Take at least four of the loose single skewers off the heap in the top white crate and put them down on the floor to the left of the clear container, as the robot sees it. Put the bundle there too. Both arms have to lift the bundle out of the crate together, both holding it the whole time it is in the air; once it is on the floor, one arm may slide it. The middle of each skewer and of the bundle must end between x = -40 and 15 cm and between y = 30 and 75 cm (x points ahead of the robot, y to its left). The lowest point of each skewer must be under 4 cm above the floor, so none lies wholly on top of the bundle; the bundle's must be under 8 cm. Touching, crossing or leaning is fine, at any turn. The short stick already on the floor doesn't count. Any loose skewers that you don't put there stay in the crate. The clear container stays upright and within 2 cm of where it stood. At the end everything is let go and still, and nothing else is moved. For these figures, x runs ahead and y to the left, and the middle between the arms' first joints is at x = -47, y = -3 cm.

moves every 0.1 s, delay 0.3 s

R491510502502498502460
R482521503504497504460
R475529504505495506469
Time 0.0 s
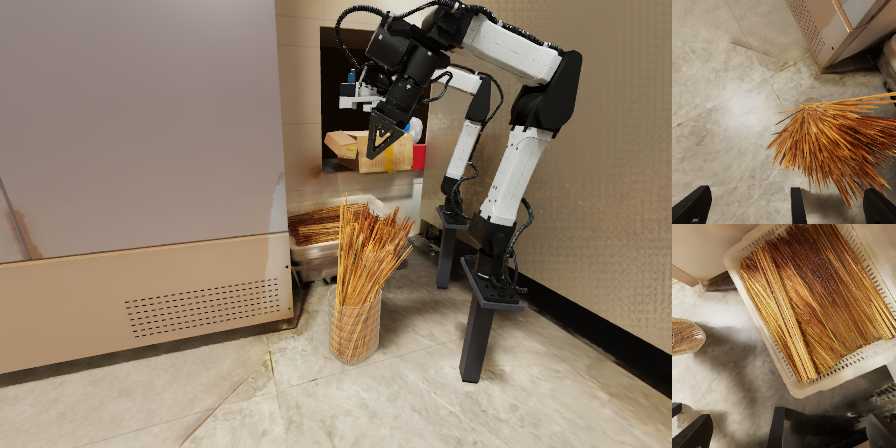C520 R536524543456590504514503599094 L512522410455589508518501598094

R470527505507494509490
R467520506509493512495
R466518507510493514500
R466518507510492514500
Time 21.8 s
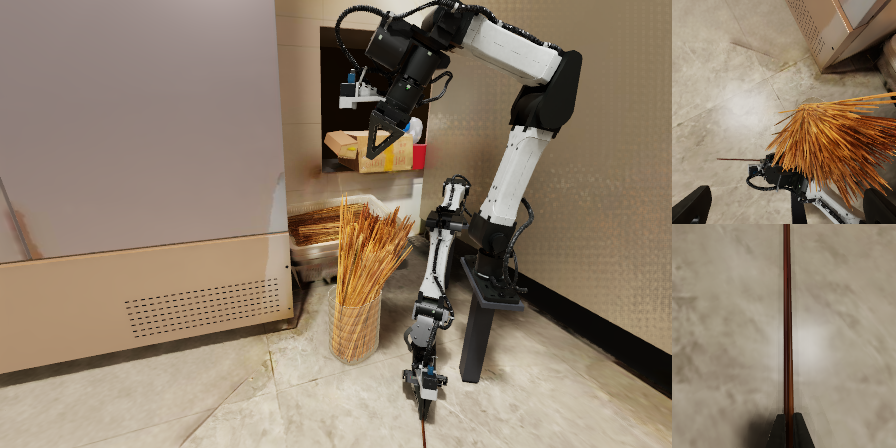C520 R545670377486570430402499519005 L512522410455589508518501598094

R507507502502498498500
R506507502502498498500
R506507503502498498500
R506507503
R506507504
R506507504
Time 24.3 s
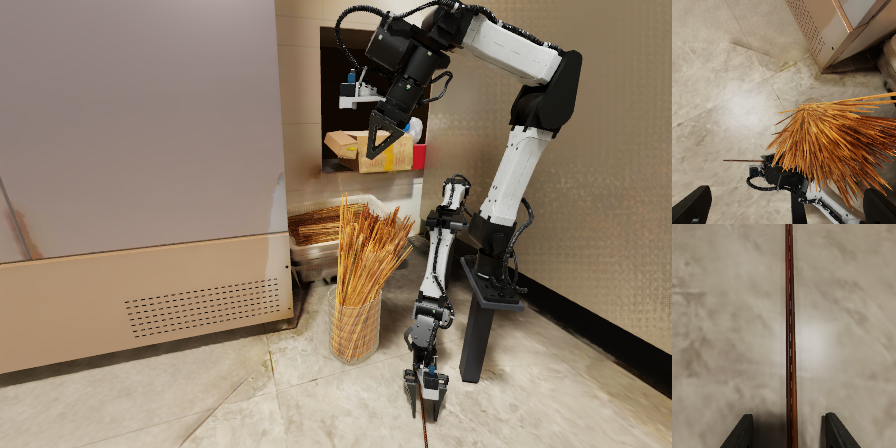C520 R547670379488572431401501517044 L512522410455589508518501598094

R497465512494507504500
R494463512493508505500
R492462513491509506500
R490461513490510507500
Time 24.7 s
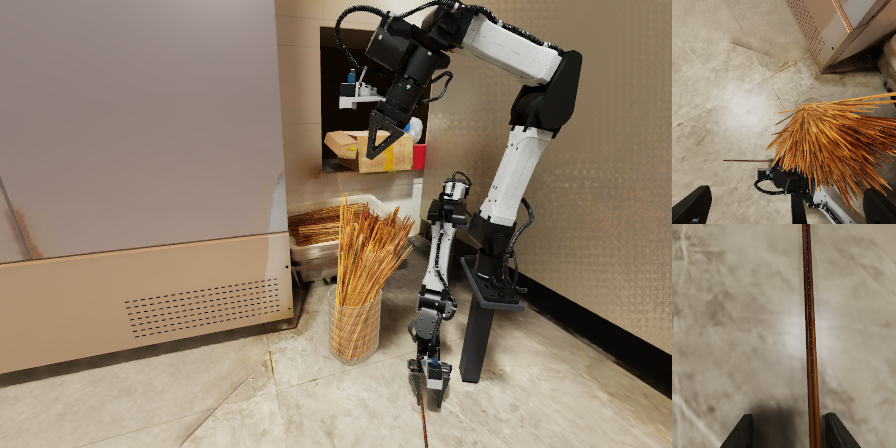C520 R553670389491575435402502517044 L512522410455589508518501598094

R489461516489511508500
R488461518489512508500
R484461504488511508500
R483460504488511509500
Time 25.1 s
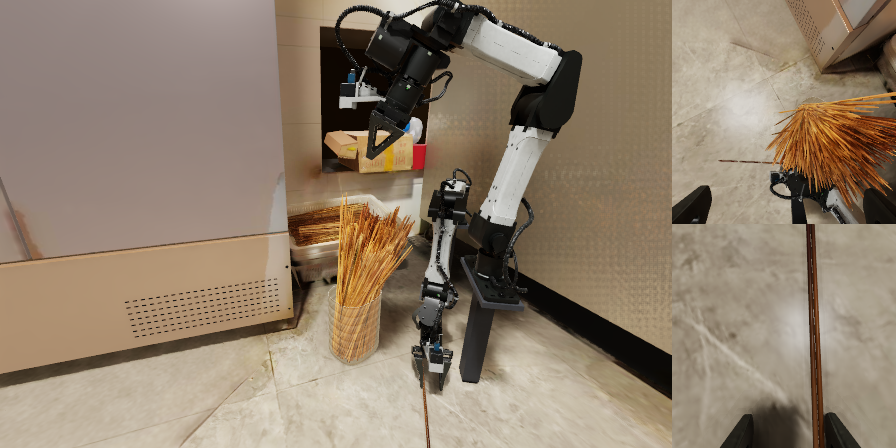C520 R557670402489576436402502520044 L512522410455589508518501598094

R483461508488511509500
R483461507488511509500
R481460509488511509500
R480460512488512509500
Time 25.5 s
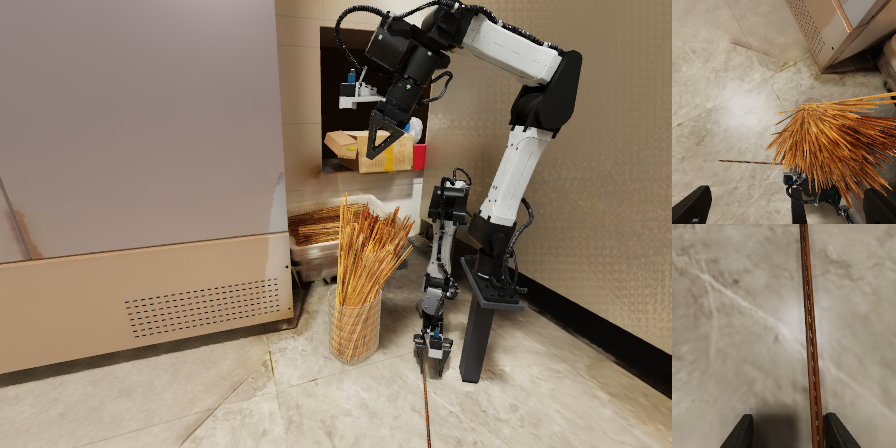C520 R560670413485576437403501525044 L512522410455589508518501598094

R479459512488511509500
R476457512487512509500
R472455514487512510500
R470454516487513510500
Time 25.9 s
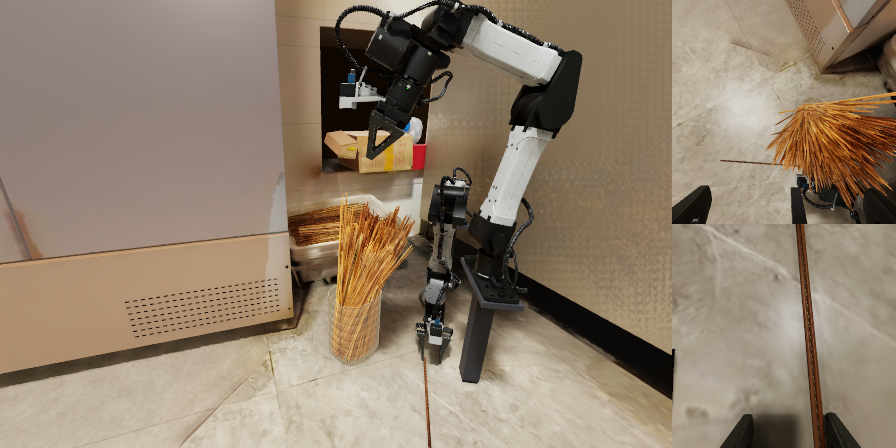C520 R564670424482577438404500528044 L512522410455589508518501598094

R467451514487512511500
R465449513487511511500
R463448514487511511500
R464450501487509512500
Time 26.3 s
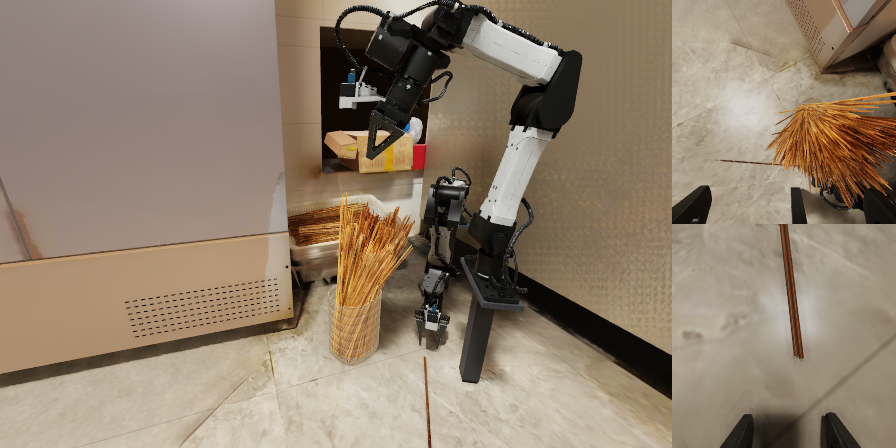C520 R565669438479578441406500534044 L512522410455589508518501598094

R463449499487507512500
R462448501488506512500
R461446511490506511500
R465452505490505511500
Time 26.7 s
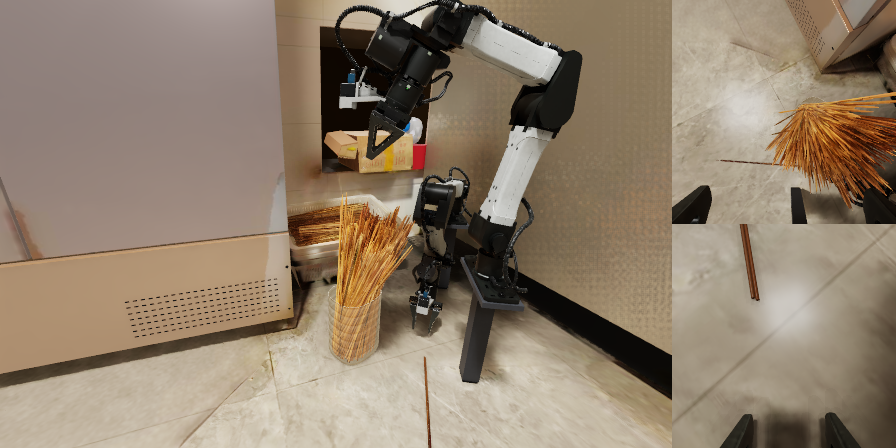C520 R562665449474579444409499541044 L512522410455589508518501598094

R465452504491503510500
R464451505492502510500
R461448512493502509500
R465456506493502509500
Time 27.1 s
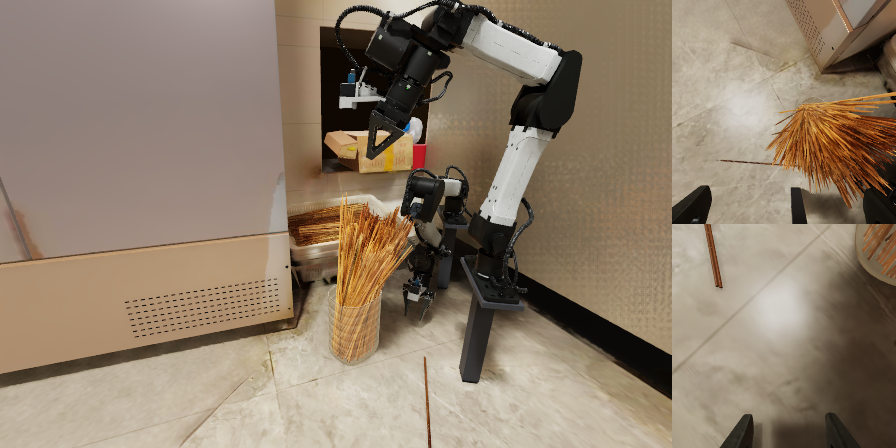C520 R557660459470579447411497546044 L512522410455589508518501598094

R469460509496500508500
R472461514498500506500
R470458521499501505500
R465457525499503506500
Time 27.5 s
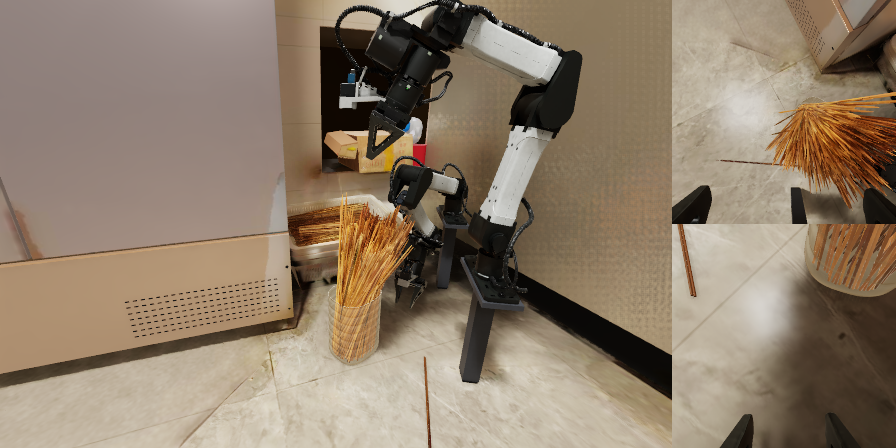C520 R550653465466578447413496549044 L512522410455589508518501598094

R468459527500502506500
R474463526501501505500
R474460532501502504500
R472457536501503505500
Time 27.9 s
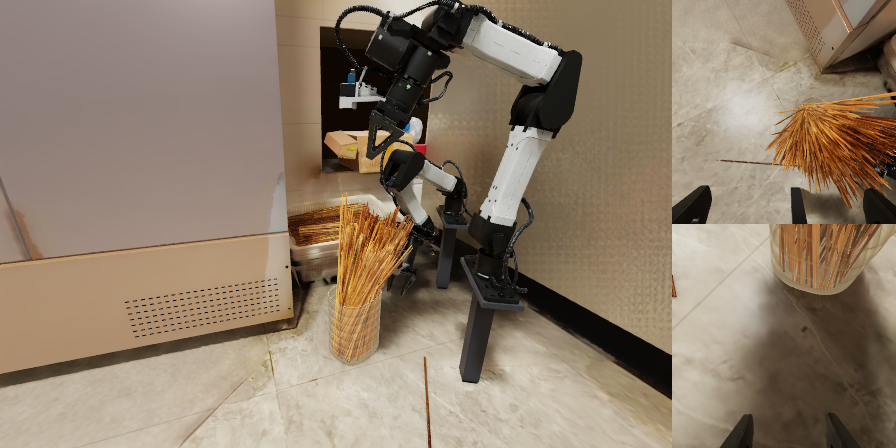C520 R543644474464578450415495552044 L512522410455589508518501598094

R470452543501506506500
R470451546501507506500
R473449548501509507500
R475448549500511508500
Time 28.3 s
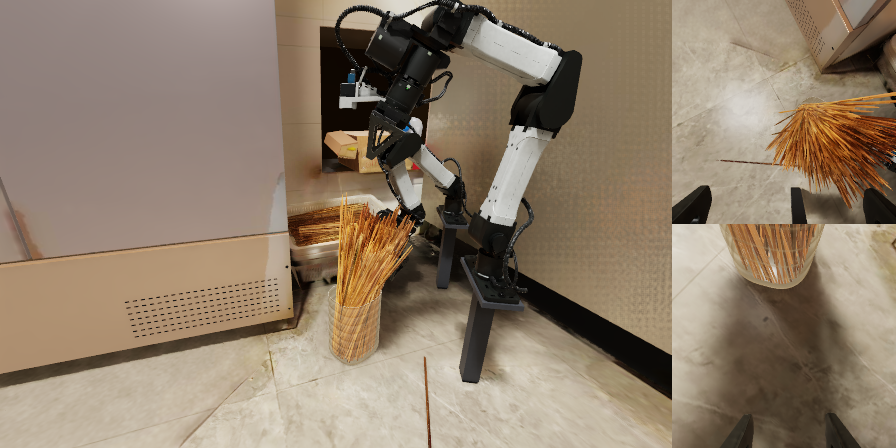C520 R534635486460579454419492557044 L512522410455589508518501598094

R476447550499512508500
R475447551499513508500
R474448552499513508500
R471448552499513509500
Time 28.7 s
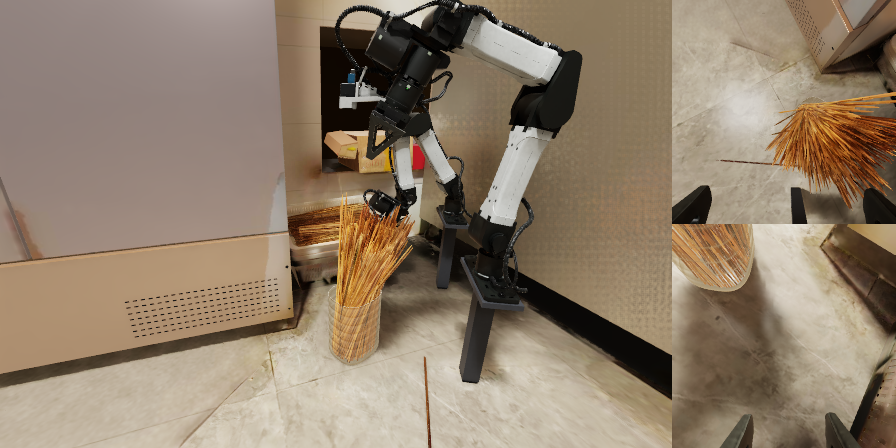C520 R526622503450577461428488568044 L512522410455589508518501598094

R470452547499512508500
R473457543499510507500
R476461539499509507500
R482468528500506507500
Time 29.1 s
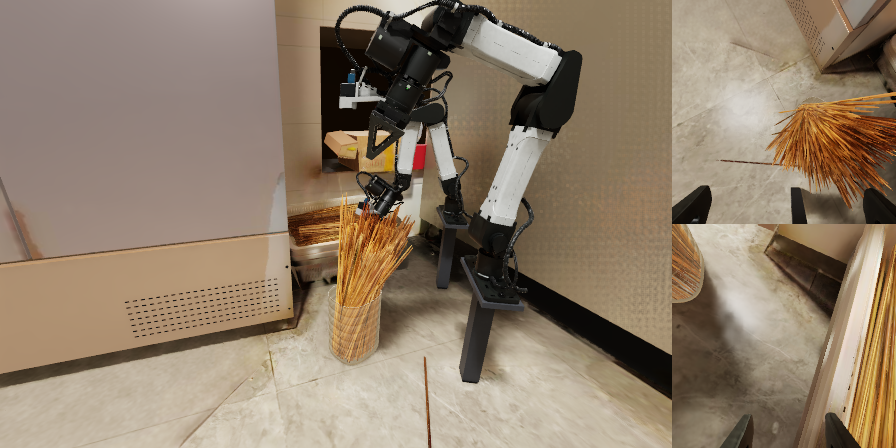C520 R518610520441575469440486579044 L512522410455589508518501598094

R481471531500506507500
R477471536500506507500
R471470546500508508500
R477475536500506508500
